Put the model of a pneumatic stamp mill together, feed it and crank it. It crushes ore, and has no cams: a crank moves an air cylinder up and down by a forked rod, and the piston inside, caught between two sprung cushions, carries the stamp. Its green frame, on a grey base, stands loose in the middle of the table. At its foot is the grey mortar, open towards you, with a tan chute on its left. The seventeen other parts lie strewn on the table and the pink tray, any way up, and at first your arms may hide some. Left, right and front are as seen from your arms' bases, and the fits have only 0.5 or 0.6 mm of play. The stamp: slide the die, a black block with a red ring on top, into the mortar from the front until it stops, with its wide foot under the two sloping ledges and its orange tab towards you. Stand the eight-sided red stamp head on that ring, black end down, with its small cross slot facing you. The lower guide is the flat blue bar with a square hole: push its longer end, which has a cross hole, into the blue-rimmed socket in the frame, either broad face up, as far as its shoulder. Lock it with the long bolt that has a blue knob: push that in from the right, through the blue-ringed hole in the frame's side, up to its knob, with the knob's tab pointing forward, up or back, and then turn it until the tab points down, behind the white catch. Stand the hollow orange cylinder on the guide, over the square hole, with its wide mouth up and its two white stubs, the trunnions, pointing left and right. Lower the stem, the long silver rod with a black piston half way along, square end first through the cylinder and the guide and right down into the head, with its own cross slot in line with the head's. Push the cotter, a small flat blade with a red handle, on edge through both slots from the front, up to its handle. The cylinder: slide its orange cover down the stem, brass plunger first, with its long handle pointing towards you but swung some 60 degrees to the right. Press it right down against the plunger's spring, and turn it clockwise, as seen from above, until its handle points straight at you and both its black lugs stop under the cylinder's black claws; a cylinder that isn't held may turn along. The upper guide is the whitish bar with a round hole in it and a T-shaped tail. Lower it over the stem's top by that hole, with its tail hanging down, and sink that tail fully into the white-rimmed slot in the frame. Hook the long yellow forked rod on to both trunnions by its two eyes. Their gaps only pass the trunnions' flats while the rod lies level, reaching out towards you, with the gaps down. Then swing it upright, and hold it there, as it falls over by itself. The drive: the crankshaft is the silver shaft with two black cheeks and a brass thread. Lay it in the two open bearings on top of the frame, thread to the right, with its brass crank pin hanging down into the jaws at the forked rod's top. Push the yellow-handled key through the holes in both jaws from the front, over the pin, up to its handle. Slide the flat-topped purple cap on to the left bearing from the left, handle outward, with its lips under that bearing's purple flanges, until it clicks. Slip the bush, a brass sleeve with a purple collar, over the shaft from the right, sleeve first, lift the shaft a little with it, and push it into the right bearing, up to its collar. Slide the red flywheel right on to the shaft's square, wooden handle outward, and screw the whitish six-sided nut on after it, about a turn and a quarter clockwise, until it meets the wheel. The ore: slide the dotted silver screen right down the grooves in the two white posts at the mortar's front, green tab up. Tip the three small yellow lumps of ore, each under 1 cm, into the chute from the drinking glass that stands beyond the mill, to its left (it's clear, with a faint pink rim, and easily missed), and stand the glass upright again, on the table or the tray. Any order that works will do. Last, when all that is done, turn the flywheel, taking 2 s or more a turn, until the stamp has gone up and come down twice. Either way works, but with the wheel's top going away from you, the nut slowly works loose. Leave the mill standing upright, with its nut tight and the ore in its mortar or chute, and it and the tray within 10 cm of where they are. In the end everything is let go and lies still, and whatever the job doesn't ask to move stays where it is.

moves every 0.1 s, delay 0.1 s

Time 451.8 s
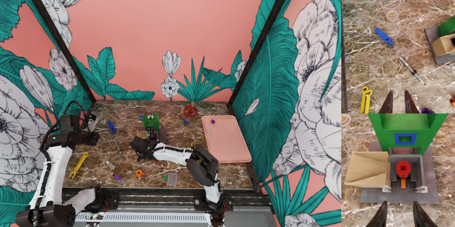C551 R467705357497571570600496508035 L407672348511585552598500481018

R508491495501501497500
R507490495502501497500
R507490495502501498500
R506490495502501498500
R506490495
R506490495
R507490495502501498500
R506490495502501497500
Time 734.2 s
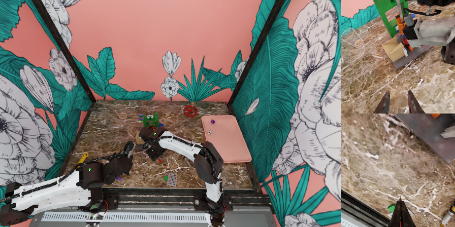C551 R478708332494600505572501569003 L453681326519563576588524458027

R503481500500517508498 L529477493518495496500
R502482501501515508498 L523476496516495495500
R501482502501515508498 L524476497516495495500
R501482502501516508498 L527477494516496495500
R501482502500517509498 L534477490517497496500
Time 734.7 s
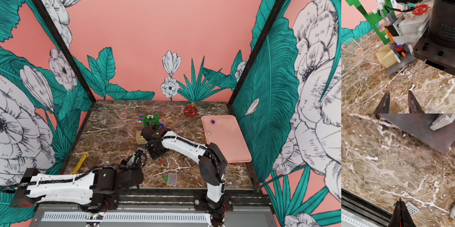C551 R479705332491599506582504556003 L464682321520554582586531459027

R500483502501514509498 L526480493515497496500
R500482504500517510498 L524482494515497497500
R500481505500520511498 L525483492516498498500
R499483506500517510498 L523484493514498499500
R499481507500519512498 L522486494514499500500
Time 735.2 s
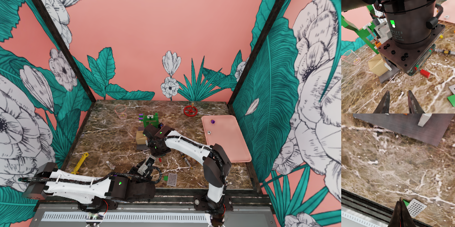C551 R481702333488599506591509540003 L477683314523544587583538459027

R498481508500521513498 L520484497514499500500
R498480509499524514498 L511493506511499502500
R497478510499525515498 L501502513507499503500
R496481509499519513498 L494501515505498502500
R496482509499520513498 L494501517504498501500
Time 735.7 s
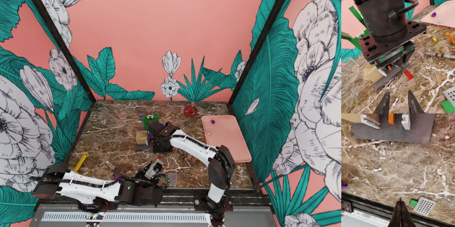C551 R482698337480598508597518516003 L483685314524538589581543460027

R497482510498521514498 L500494516503500499500
R497480510498523515498 L502496514
R497478511498523516498 L503499512503500501500
R496478510498521516498 L503499506
R496480509498519515498 L502498503
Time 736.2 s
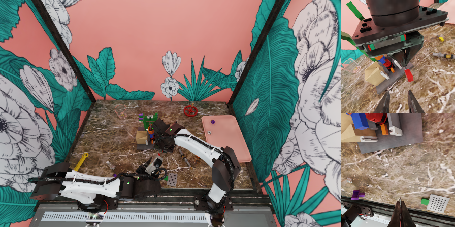C551 R483695341473596509596528490003 L483687320523537590581544461027

R496482508499516513498
R496482508500514512498 L498500501
R495483506501510510498 L498497501502499501500
R495484506502507509498 L498494500
R495485505503505508498 L499492500502498500500
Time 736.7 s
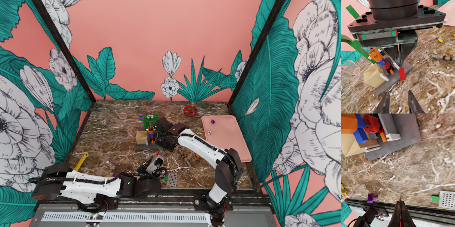C551 R484693343467594510590534473003 L484687320524536590581544461027

R496486505503504507498 L499489500503497499500
R497486505503503507498 L499488500503497499500
R497486504503502507498 L498488501503497499500
R497486504504502506498 L498488501503497499500
R496486504504501506498 L498489501503497499500
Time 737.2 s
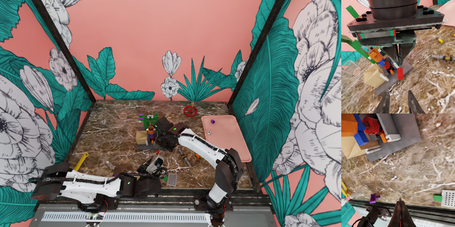C551 R484693343466594510589535470003 L484687320524536590581544461027

R496486504504501506498 L498489501503497499500
R496487504504501506498 L498489501503497499500
R496486504504501506498 L498489501503497499500
R496486504504501506498 L498489501503497499500
R496486504504501506498 L498490501503497499500
R496487503504501506498 L498493501502498499500
R496487504504501506498 L498496501
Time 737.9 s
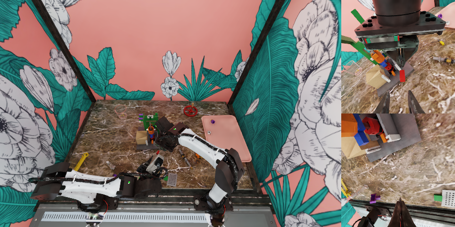C551 R484693343466594510589535470003 L484685320523535591582544463027

R497488503504501505498 L498498500
R497491503503501504498 L498498500
R498492503502501504498 L499498500
R498492502502501504498 L499498500
R498492502502501504498 L499498500
R498492503503501503498 L499498500
R498492503503500503498 L499498500
R498492503503500504498 L499498500
R498492502503500504498 L500498500
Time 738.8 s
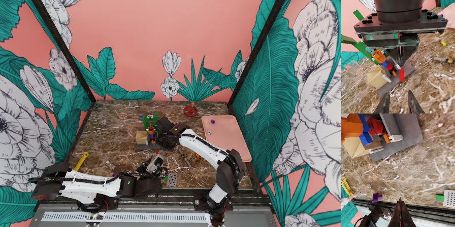C551 R484691343464593511588537470003 L484684320522534591582545464027

R498492503503500503498 L500498500
R498492503503500503498
R498491503503500503498
R498491503503500503498
R497491503503500503498
R497491503503500503498
R497491503503500504498
R497491503503500504498
R498491503503500503498
R498491503503500503498
R498491503503500503498
R498491503503500503498
R498491503503500503498
R498492503502500503498
R498493503502500503498
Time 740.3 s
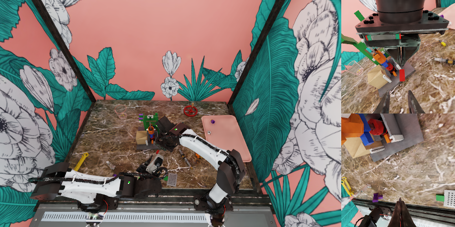C551 R484691343464592512588538470003 L484684320522534592582545464027

R498496502
R498497501
R498498501
R498498501
R498498501
R498499500
R498498500 L501501503
R498499501 L502502506
R498499500 L503504509
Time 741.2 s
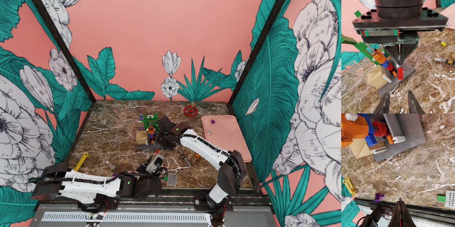C551 R484690344462592513587540471003 L484684320522534592582545464027

R498499500 L505506510499500499500
R498499500 L504507509
R499499500 L505511508
L507513507498502501500
L507515507498503502500
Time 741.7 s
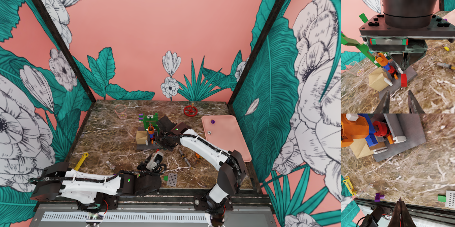C551 R484690344462592513587540471003 L484682324521532593584542467027

L507517507498503502500
L507518506497504502500
L505518504497504503500
L504518502497504504500
L503517500497503504500
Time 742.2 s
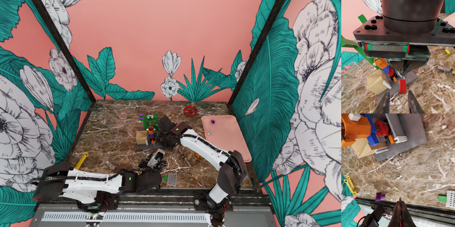C551 R483689344461591513587541471003 L485682326521531593585541467027

L503518500497503504500
L503518500497503504500
L503517500498503504500
L502517500498503504500
L502517500498503503500
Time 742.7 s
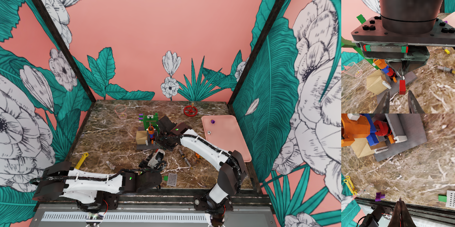C551 R483689344461591513587541471003 L486682326521531593585541467027

L502517500497503504500
L502517500497503504500
L502517500497503504500
L502517500497503504500
L502517500497503504500
L502517500497503504500
L502517500497503504500
L501515500498502504500
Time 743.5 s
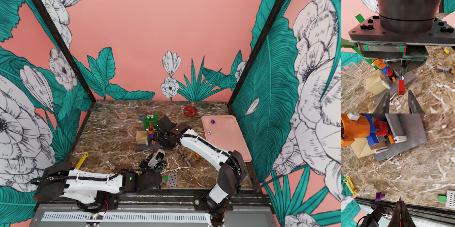C551 R483689344461591513587541471003 L486683326522532592585541466027

L500510500499502502500
L501504500
hold
hold
hold
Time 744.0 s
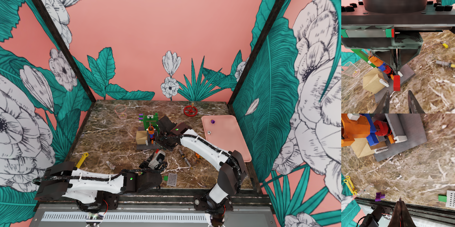C551 R483689344461591513587541471003 L486687326522534591583543464027

hold
L500500503
L500500505
L501501507500500501500
L502501507
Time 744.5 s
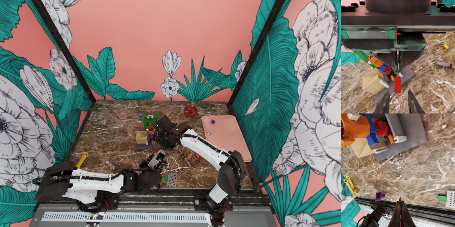C551 R483689344461591513587541471003 L486686327522534591583543464027

L503502505
L503501504
L503501504
L502500503
L502501501
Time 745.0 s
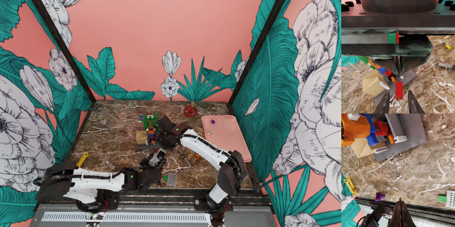C551 R483689344461591513587541471003 L486687329522534591583543464027

hold
hold
hold
hold
hold
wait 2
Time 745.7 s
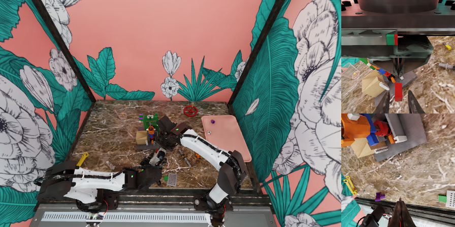C551 R483689344461591513587541471003 L487687330522534591583543464027

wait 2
L500500500500499501473
L500500500500499501473
L499500500500499501489
L499499501500499500492
L499499501500499500492
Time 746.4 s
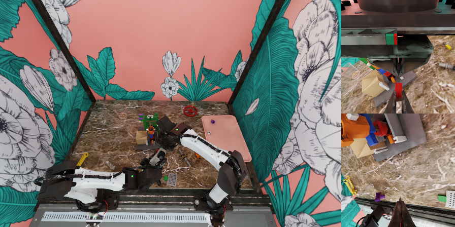C551 R483690344462591513587541471002 L487687330522534591582544464009

L499499501500499500492
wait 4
R499499500500500500515
R499499501500500500515
R499499501500500500511
L500498500
L501497500
L501497500
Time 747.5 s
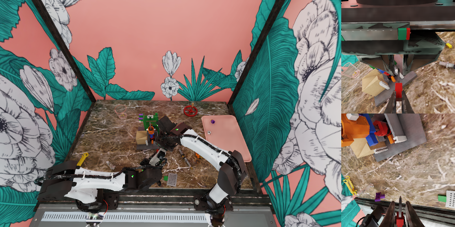C551 R483690344462591513587541471016 L486688330521535591582544464009

L501496501
L501496501
L501496501
L501496501
L501496501
L501496501
L501496501
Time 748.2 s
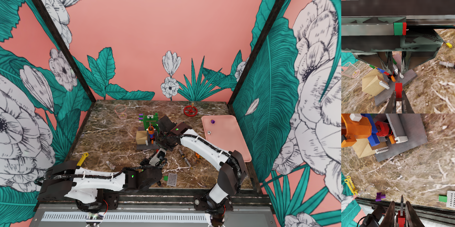C551 R483689344461591514586541471016 L486688330521535591582544464009

L501496501
R501502499 L501496501
R501502499 L501496500
R501502499 L501496500
R501502499 L501497500
R501502499 L500498501
R501502499 L500498501
R501502499
hold
R503493498
R506484497
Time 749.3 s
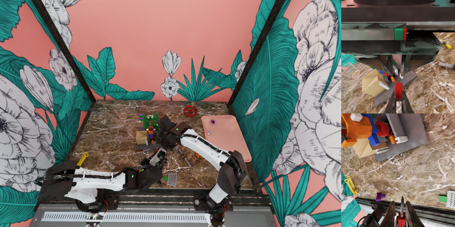C551 R483689344461591513587541471016 L487687330522535591582544464009

R509476496501499500500
R511470496
R522471497504499498500 L499500503501498498492
R531471498506499496500 L498500506502495495492
R541483497507497493500 L497503510502493492492
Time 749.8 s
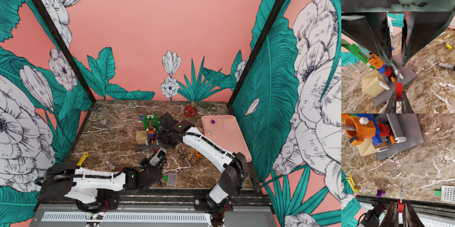C551 R487682344463592513587540472016 L487687330521534592583543465009

R546495496507495491500 L495505514502491490492
R549507494506494488500 L493506516502490488492
R541513493503494488500 L494506513502492490492
R541511495505493488500 L492510512502492489492
R544506498507492489500 L490513513502491489492
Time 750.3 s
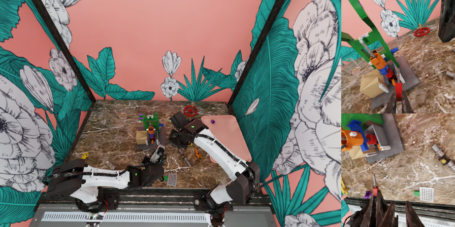C551 R502680343470594518592534478016 L486688335515530594590536474009

R551504498509492488500 L487518515502490488492
R542501498508493490500 L488517512501492490492
R540501498508491489500 L488517511501492490492
R542503499508490489500 L488518510501491489492
R549504499509490487500 L486522512502490488492
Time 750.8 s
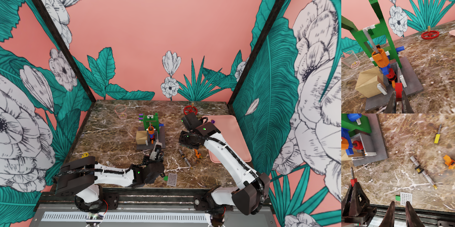C551 R517680343478594525596526488016 L484693341508527596595526485009

R539503498507492489500 L487520508501492490492
R536498504511490491500 L486522507502492490492
R536496510514489493500 L486524508502491488492
R535497512514490494500 L486525507502492489492
R534494512515489494500 L485526505501493491492
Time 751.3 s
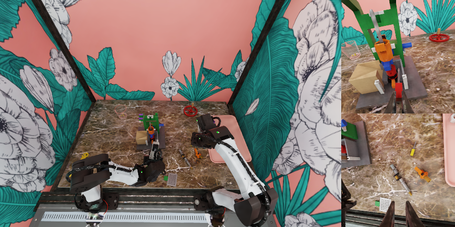C551 R534680344485593535599517498016 L481700345501524597599514496009

R533495511515487493500 L486522503502493490492
R537496510515487492500 L486522503502493490492
R537497509514487491500 L485523502501494492492
R531496508513487491500 L486520501501495493492
R523497508511488492500 L487516500501496494492
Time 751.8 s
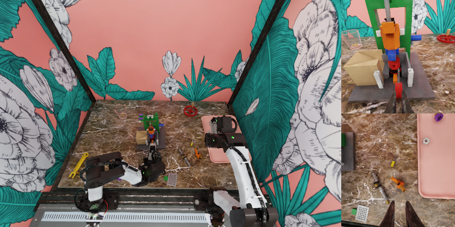C551 R550678347490587548599507508016 L479708347495523597600504504009

R514498506509490495500 L489513500500497496492
R510498506508491496500 L490511499500498498492
R509498506507493497500 L491510499
R509498506507494497500 L491510498
R508498505506495498500 L491510498499499501492
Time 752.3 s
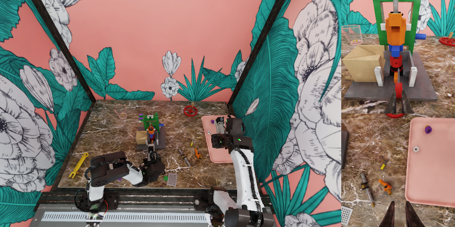C551 R558677348492584554599499516016 L478710348494522597600498506009

R506498504506496498500 L491510498
R505498502504497498500 L492509497
R505498501503498498500 L494507497498501502492
R506499500501499498500 L495506497498502503492
R504499500 L495506497498502503492
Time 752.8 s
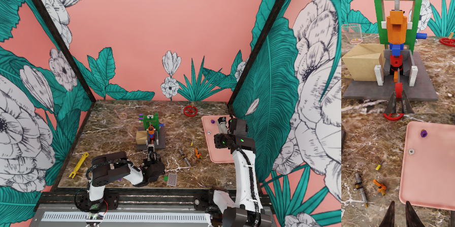C551 R561677348494583556598495519016 L478711348494522597600497507009

L495506497498502503492
L495506497498502503492
R499498501 L495506497498502503492
R499498501 L495506497498502503492
L495506497498502503492
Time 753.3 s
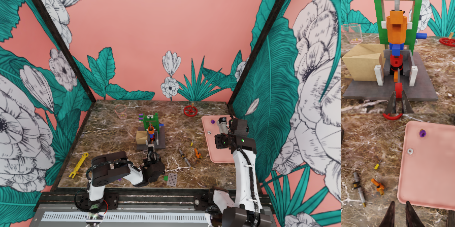C551 R562677348494583556598494520016 L477711348494522597600497507009

L497505497498502502492
L500502499
hold
hold
hold
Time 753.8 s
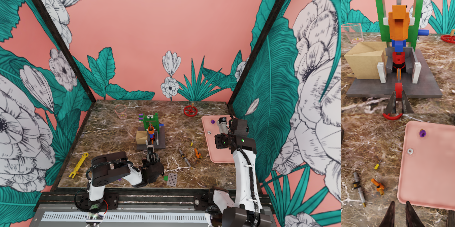C551 R562677348494583556598494520016 L476712347494522597600499506009

hold
hold
hold
hold
hold
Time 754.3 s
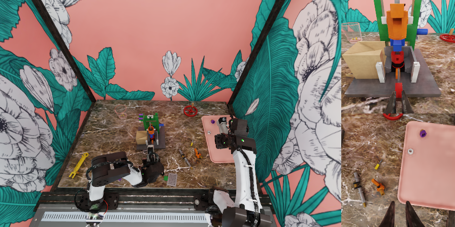C551 R562677348494583556598494520016 L477712347495523597600499505009

hold
hold
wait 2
L499501502
L499501505
L499501508
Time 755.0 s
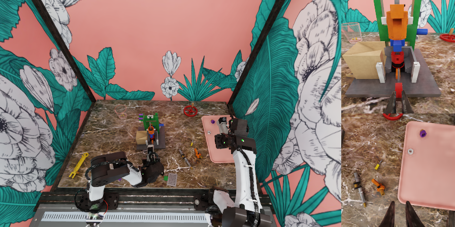C551 R562677348494583556598494519016 L476712347495523597600500505009

L499500509
L500501510
L502501510501500500492
L503502507
L503503507
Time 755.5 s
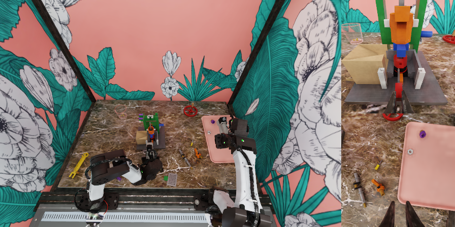C551 R562676348494583556598494519016 L475712351494523597600499506009

L504504508
L504504508
L505504508
L506503507
L506503506
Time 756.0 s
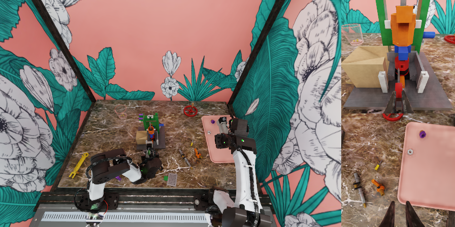C551 R562676348494582556598494519016 L474712353494524597600500506009

L506503505
L507503504
L506503504
L506503504
L506502503
L506503503
L506503503
L506503503
L506503503
L506502503
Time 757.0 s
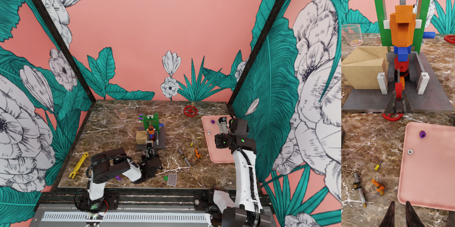C551 R562676348494582556598494519016 L474712353494524597600500506009

L505502502
L503500502
L502500501
L502500501
hold
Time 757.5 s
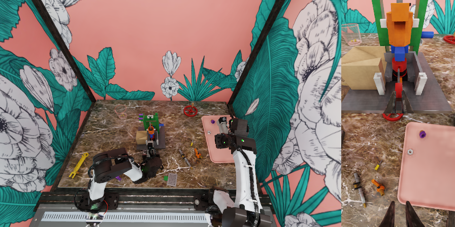C551 R562676348494582556598494519016 L475712354494523597600500506009

hold
hold
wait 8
L500500502
L500500503
L500500504
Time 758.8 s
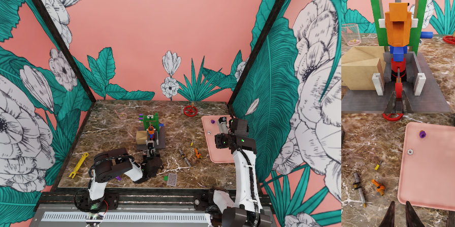C551 R562676348494582556598494519016 L476712354494523597600500506009

L500500505
L500500505
L500500505499501500492
L500500503
hold
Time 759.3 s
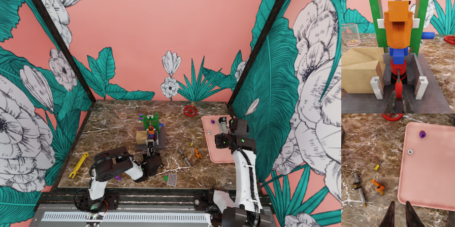C551 R562676348494582556598494519016 L476713356494523597600500506009

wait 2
L500499503
L500499506
L500499506
L500499506
L500499505499500500492
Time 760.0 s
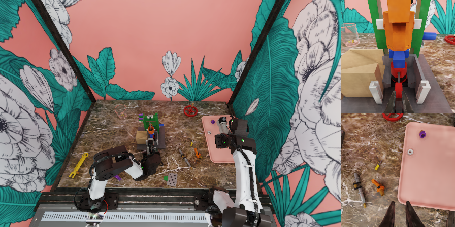C551 R562676348494582556598494519016 L475713358495524597600500505009

L500499504
L500500502
hold
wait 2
L499500503
L499500506
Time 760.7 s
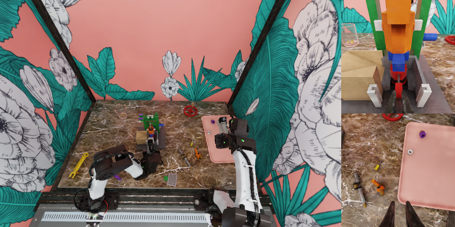C551 R562676348494582556598494519016 L475713359495524597600500505009

L499499506
L500500506
L500500507
L500500507
L499500508
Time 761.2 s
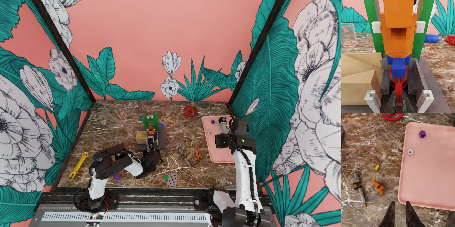C551 R562676348494582556598494519016 L475712361495525597600499505009

L499500507
L499500505
L499500503
hold
hold
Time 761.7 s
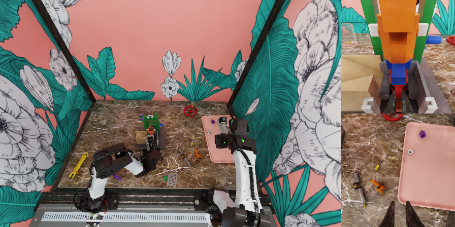C551 R562676348494582556598494519016 L475712363495525597600500505009

L500500501501500500516
L500500500500500500516
L500499500500500500513
hold
hold
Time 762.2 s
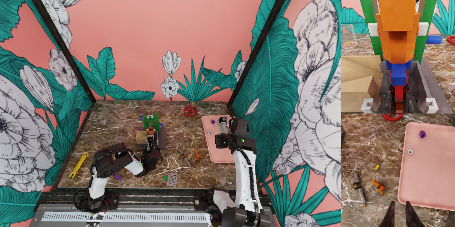C551 R562676348494582556598494519016 L475713363495525597600500505023

hold
L501498494
L501497488
L501495481
L499494477
L496492476
L492493484501497499500
L490494486501496500500
L490495487500496500500
